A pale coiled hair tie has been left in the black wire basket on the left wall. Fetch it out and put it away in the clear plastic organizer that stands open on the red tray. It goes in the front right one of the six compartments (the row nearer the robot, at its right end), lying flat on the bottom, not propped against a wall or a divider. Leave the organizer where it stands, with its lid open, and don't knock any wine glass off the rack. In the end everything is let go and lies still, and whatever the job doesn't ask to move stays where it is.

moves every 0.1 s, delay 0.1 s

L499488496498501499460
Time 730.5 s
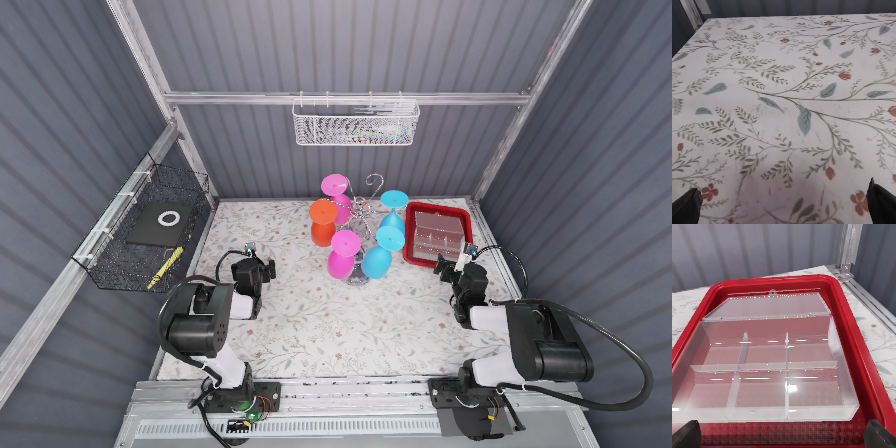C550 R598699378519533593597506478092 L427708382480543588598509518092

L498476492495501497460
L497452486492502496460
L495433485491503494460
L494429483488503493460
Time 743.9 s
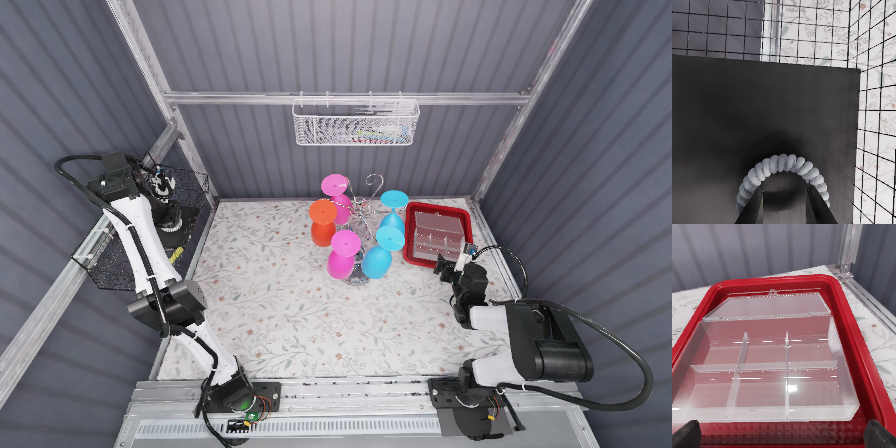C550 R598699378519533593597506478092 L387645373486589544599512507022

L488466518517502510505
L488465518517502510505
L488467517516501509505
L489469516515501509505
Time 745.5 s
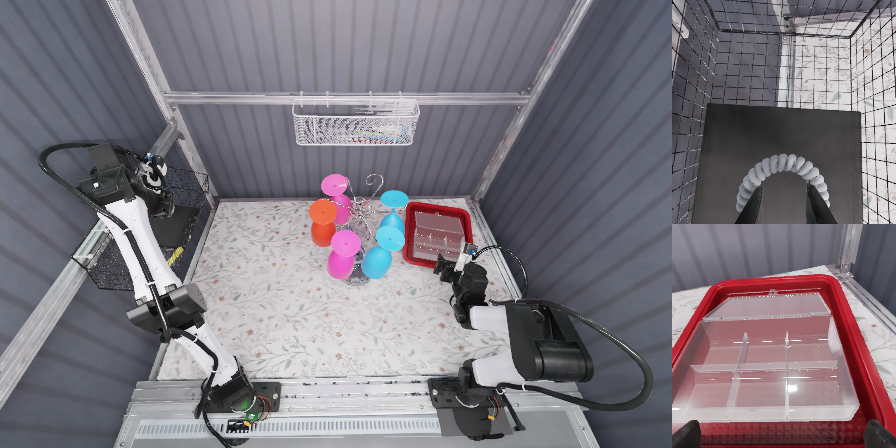C550 R598699378519533593597506478092 L384634377480579558598520507022

L500508500497500499505
L500506500498499499505
L500506500498499499505
R500497497498499500460 L507497495501499497505
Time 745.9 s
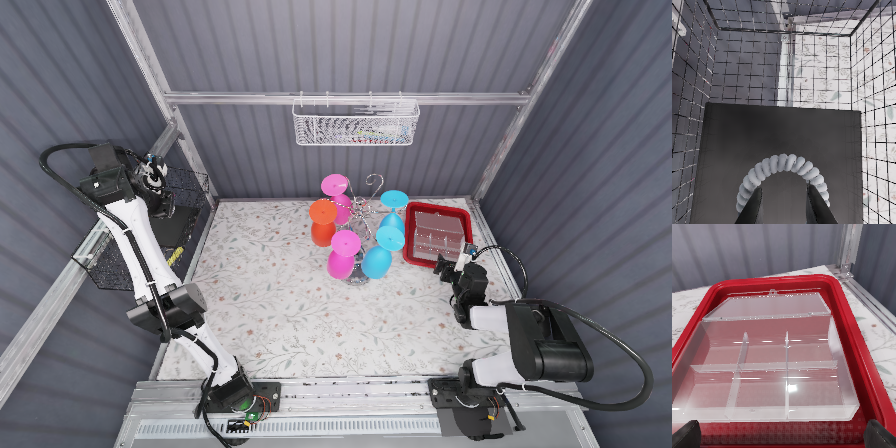C550 R598699378519533593597506478092 L384635377480579558598520507022

R500495495497498500460 L515487490505498495505
R498492492496496499460 L527480484507499493505
R498490491495495499460 L539472479510499492505
R498492490493494499460 L545465477512500492505
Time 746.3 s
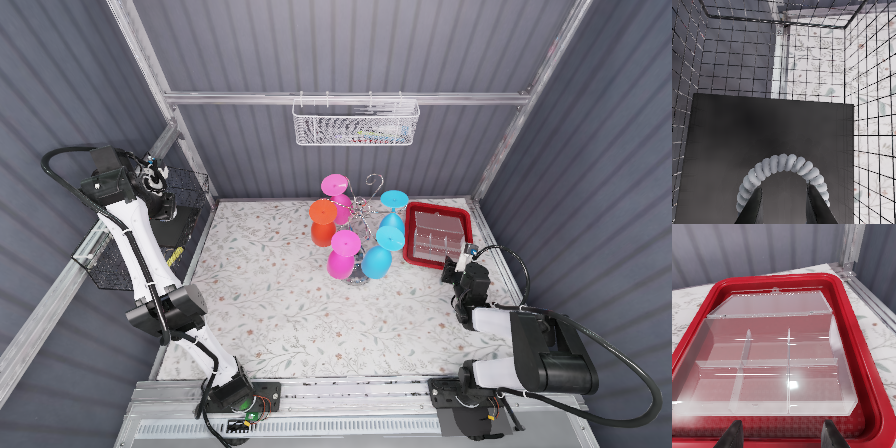C550 R597697376516535592598505481024 L387635374483580558599515509022

R498496493494496499476 L536470483510500494505
R497497493493495499495 L537478488507501494505
R496498492492495499500 L539489489503502492505
R496494491493494499500 L547493486501503491505
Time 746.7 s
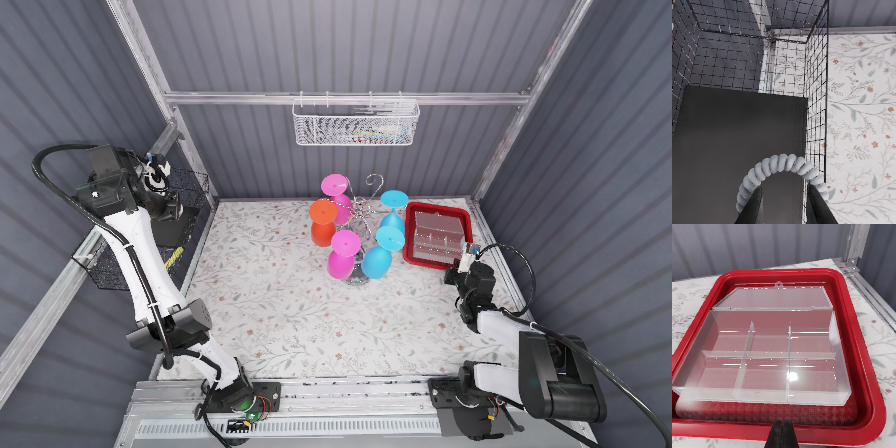C550 R597696373514539591599504483000 L396628370486576564599511509022

R497492494495496499500 L537492485501502493505
R497495493494495499500 L537493481501502494505
R496497492493495499500 L538498480501502495505
R496494490493494499500 L545504478500504494505
